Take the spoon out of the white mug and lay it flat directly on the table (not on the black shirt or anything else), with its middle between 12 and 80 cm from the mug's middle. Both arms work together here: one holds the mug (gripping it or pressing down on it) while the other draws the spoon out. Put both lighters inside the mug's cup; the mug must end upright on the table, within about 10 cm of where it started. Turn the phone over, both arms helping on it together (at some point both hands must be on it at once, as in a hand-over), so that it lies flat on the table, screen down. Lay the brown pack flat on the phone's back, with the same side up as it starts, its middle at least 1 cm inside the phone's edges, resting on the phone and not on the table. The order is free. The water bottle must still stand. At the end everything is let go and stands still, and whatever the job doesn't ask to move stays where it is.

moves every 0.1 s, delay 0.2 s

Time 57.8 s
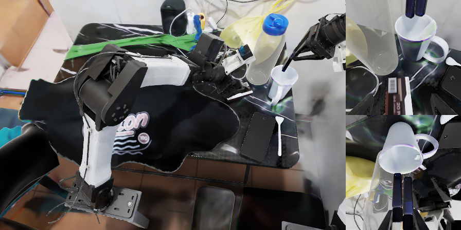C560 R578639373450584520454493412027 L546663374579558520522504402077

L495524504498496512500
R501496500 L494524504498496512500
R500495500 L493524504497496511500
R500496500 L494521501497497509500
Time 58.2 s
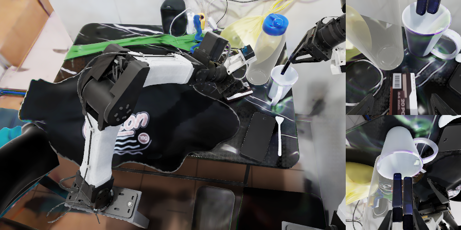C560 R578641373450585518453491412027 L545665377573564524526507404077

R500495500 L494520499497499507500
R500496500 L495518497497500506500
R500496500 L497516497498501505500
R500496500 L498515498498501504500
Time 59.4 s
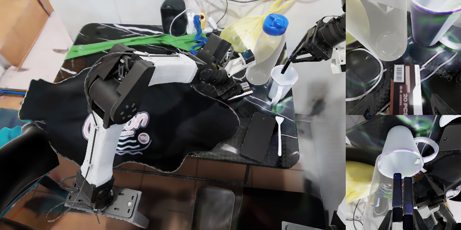C560 R578641374450585518453492412027 L544670377567570524528507404077

R498504500
R496508500
R494522501
R494532503
R494539505
R496541509505500500500
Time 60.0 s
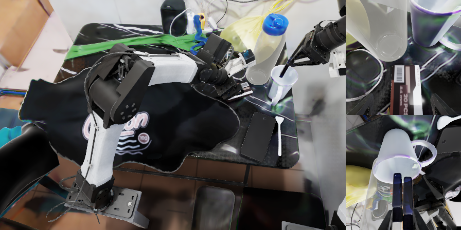C560 R577647372450585515454488412027 L544670377567570524528507404077

R498536511505500499500
R499529511506500499500
R499518511506500499500
R499515508504500500500
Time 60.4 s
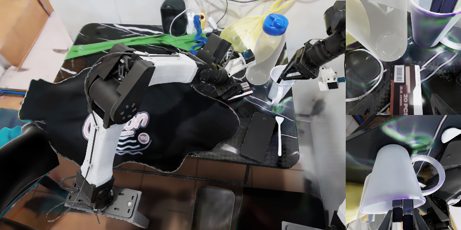C560 R576659372450585515454488412027 L544670377567570524528507404077

R499507507504500500500
R499505505
R498504502
R498503501
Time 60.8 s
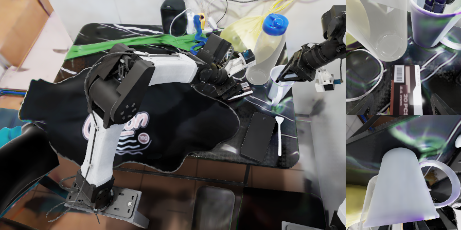C560 R576662373450585518454491412027 L544670377567570524528507404077

R498503500
R498503500
R498502500500500500514
R498500500500500500510
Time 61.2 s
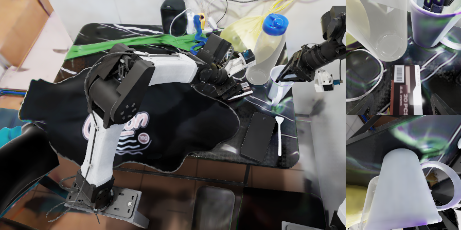C560 R576662373450585518454491412027 L544670377567570524528507404077

R499499500500500500505
hold
hold
hold
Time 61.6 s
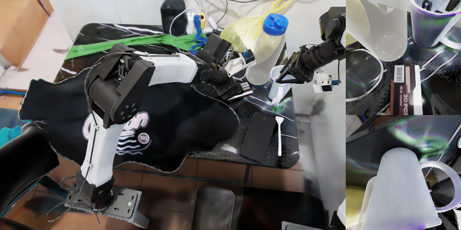C560 R575662373450585518454491412038 L544670377567570524528507404077

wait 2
R502496500
R503493500
R506483499
R508474498
R509465496501498499500
R511462493501497499500
R509468485501492497500
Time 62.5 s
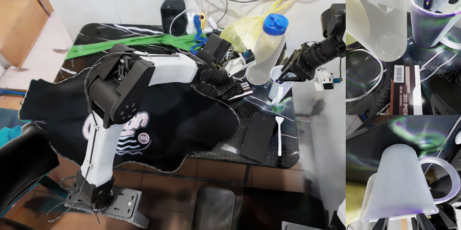C560 R576657374450585519454492412038 L544670377567570524527507404077

R506475479501488495500
R502485473502483492500
R500490471504479490500
R500496470505476488500
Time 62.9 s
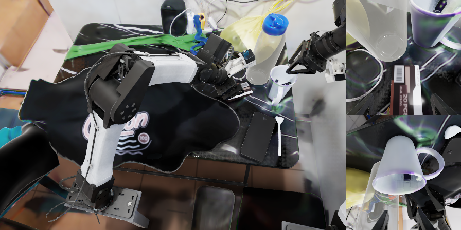C560 R578648370451586517461496408038 L544670377567570524527507404077

R499501469504474487500
R497507471505473487500
R497511473505472487500
R498514475506472486500
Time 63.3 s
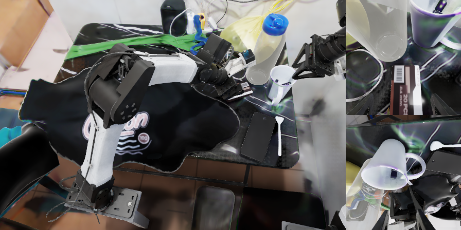C560 R577646362457589513482505402038 L544670377567570524527507404077

R499514480508472486500
R500516481508472486495
R501516483509473486495
R501517484509473486500
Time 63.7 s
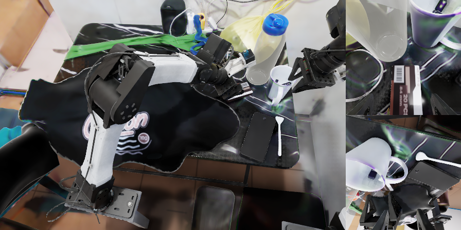C560 R574649353464593506508510401036 L544670377567570524527507404077

R501517485509473486500
R501516487509472487500
R501516487510472487500
R502516487510472486495
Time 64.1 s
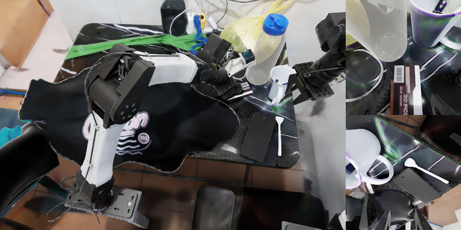C560 R572654345473596504534514407033 L544670377567570524527507404077

R501516487510473486495
R501515488510473486500
R501515489510473486500
R502516489509473486500
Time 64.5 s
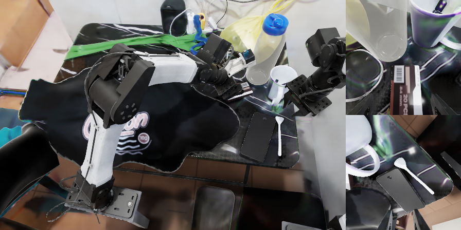C560 R571658338483598506558515420029 L544670377567570524527507404077

R502515490509473486500
R502515490509473486500
R501515490509473486500
R501514491509475487495
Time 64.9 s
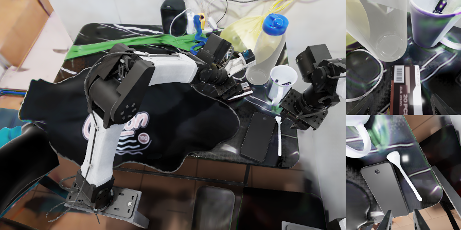C560 R569663331492599509578512439029 L544670377567570524527507404077

R501512494509477488495
R502510497508481489500
R502506502506487492500
R502505503505489493500
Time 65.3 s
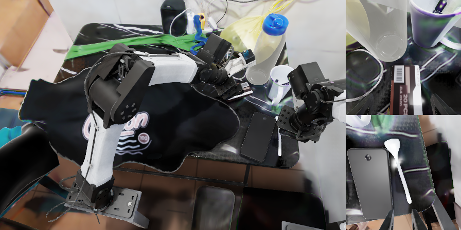C560 R568667324498599514591507458025 L544670377567570524527507404077

R502506503505490493500
R502507499504489493500
R501507498504489493500
R501506500504490494500
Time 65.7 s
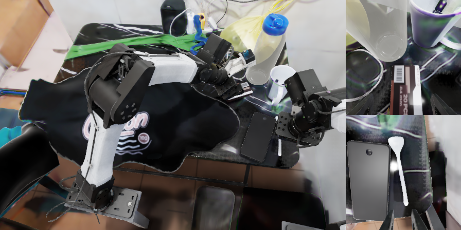C560 R568668323501598518594504468025 L544670377567570524527507404077

R501505500504491494500
R502504502503493495500
R502503504502495496500
R502502505502497497500
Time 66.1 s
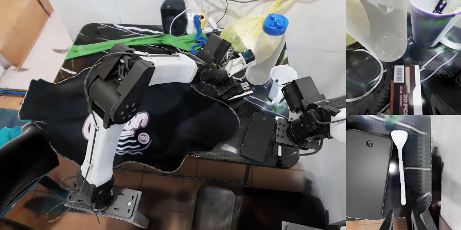C560 R568669321503598520597502475025 L544670377567570524527507404077

R502502505501498497500
R502502504501498497500
R502503504501498497500
R501503503
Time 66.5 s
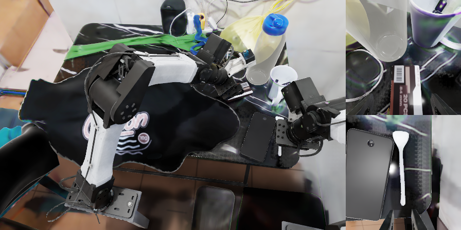C560 R568669322504598521597501477025 L544670377567570524527507404077

R501503502
R500503500
R501503499
R500503499
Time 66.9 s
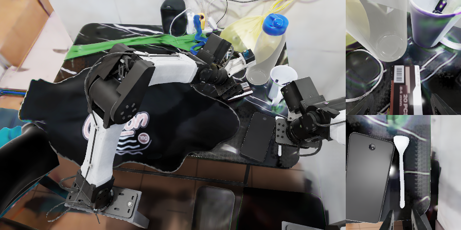C560 R568669323505597523598500478025 L544670377567570524527507404077

R500503499
R500502499
hold
hold
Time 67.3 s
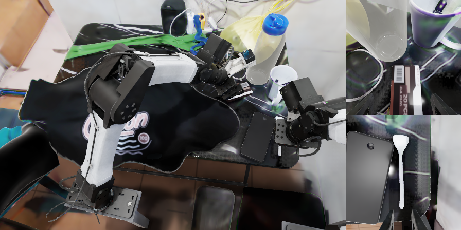C560 R568670322506597522598499478025 L544670377567570524527507404077

hold
R500507500 L501507499
R500513501 L502513499
R499522501 L504524498
R499527503 L504532497
R498523505 L502531496
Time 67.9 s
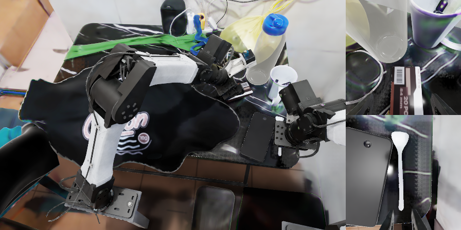C560 R568674322506598520598498478025 L545672377568569524527507404077

R498517507503500502500 L498528496
R497509509504500502500 L497519497
R497506508503500502500 L497514499
R498503506 L496510499
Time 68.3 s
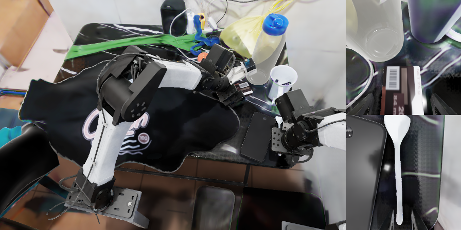C560 R568681321506598520598498478025 L546680377568569524526507404077

R499502503 L495509498
R499501502 L494509497
L494509496
R499500500500500501475 L494510496
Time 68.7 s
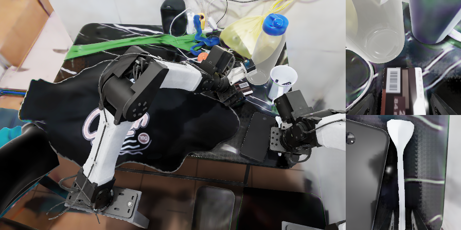C560 R568682323506597522598499478025 L547680377569568524526508404077

R499500500500500501475 L494510496
R500500500500500501492 L495508497
R500500500500500501493 L497505499
R499500500500500501493 L497503500
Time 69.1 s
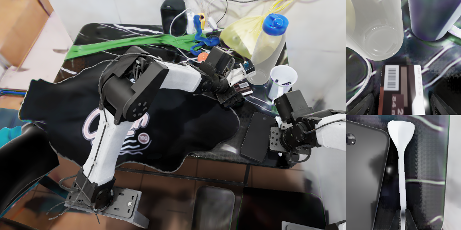C560 R568682323506597522598499478007 L546682376568569524527507404077

R499500499500500500493 L497503500
L498503499500500501467
L497503499500500501467
L498502499500500501482
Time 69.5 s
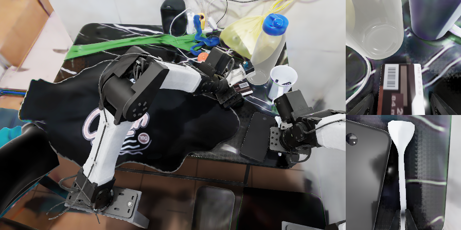C560 R568682323505597522598500479007 L546682377568569524527507404061

L498502499500501501490
L498502499499501501490
L498502499499501501490
R500498499 L498502499
R501497499 L498502499
R501493499 L499502499
R501489499500502500493 L499502498
R503489499500506500493 L499502498
R504488500500510500493 L499502498
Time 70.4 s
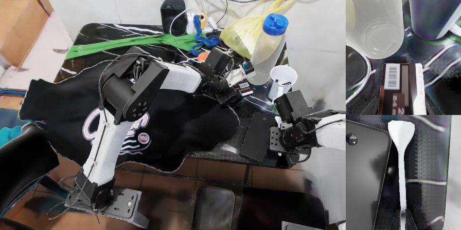C560 R568682322505598522598500479007 L546682377568569524527507404054

R504492502501511500493 L499502498
R504495504502510500493 L500502497
R503496505502507499493 L500502497
R503498505502505499493 L499502498
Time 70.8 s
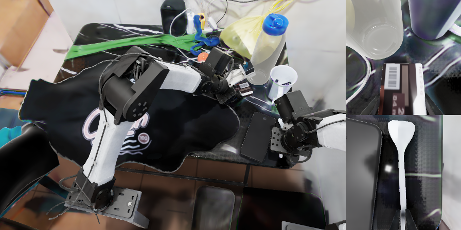C560 R568681321506598519596500471007 L546682376568569524526507404054

R502497505502503499493 L499502499
R502497505502502499493 L499502499
R502497505502502499517 L500502499
R502498505502502499517
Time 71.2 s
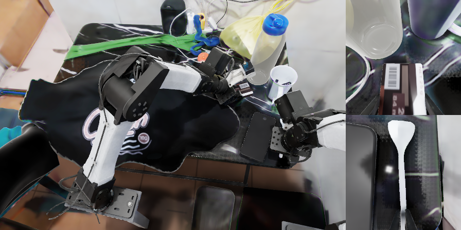C560 R569681321506598520595500468007 L546682376568569524526507404054

R502497505502501499514
R501498504
R500498504
R500498504
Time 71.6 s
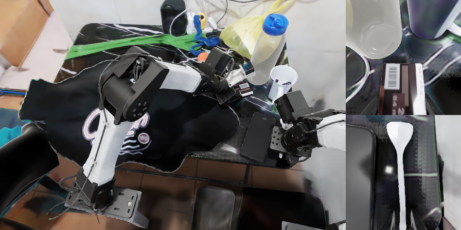C560 R569681321507598520595500467023 L546682376568569523526507404054

R500494503 L499499500
R500491503 L499496501
R499482502 L498488503
R500473502 L497481505
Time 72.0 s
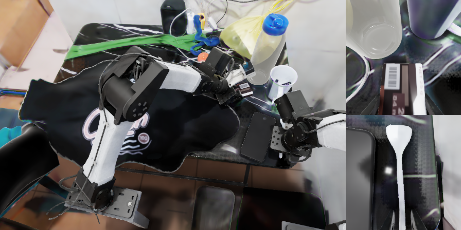C560 R569681322508598521594499467023 L546682376568569523526507404054

R508466502 L496470507500498500490
R516464502 L495458510501497499490
R528471502 L494450506502494498490
R535478502497498500500 L495441503504491496490
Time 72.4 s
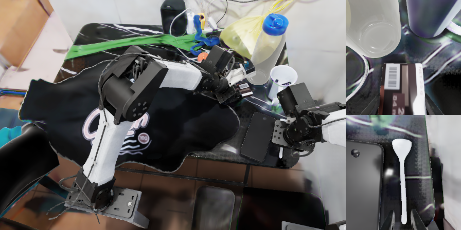C560 R571673325508597524594501466023 L545682375566573520525504403054

R531484501496496500500 L499438505507490494490
R530487501497495501506 L500437497509486493490
R531487502498494501506 L500441488509484493490
R532489503498494502500 L500446480509483493490
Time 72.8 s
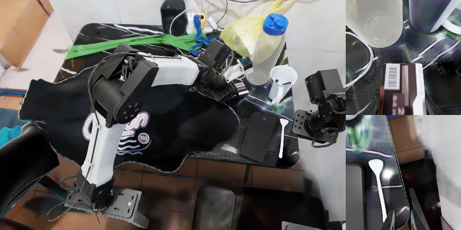C560 R584667327510597522592499462026 L540675374561576522532502405054

R530490496499494502511 L502449478510482492490
R524491489499493502511 L501451479510480491490
R520493483498492502506 L501454478510478490490
R514492475499493502500 L509458478511477489490
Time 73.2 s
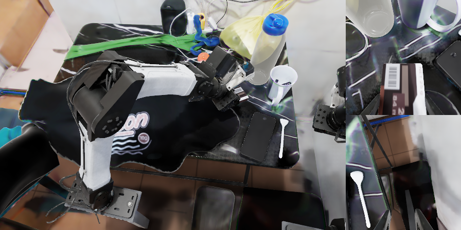C560 R596664327510597521592499461039 L537670360554579529542504409054

R509493469499493502500 L516462479511476488490
R503496467498494503500 L519465484511476487490
R499498472498494503500 L524470488510476487490
R497500478498495503500 L529474491510476487490
